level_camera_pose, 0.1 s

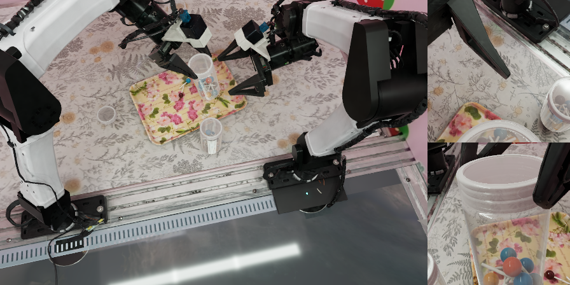R 37 528 375, -93 28 -24, -24 3 97, 94. L -29 480 366, 70 63 -32, -51 13 -85, 56. Camera 710, 1 93 36, 100 -1 0
R509632344407528476476503597094 L493620342570563468449513415056

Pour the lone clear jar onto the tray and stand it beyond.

R504633345408527470469498595094 L493620342570563468449513415040
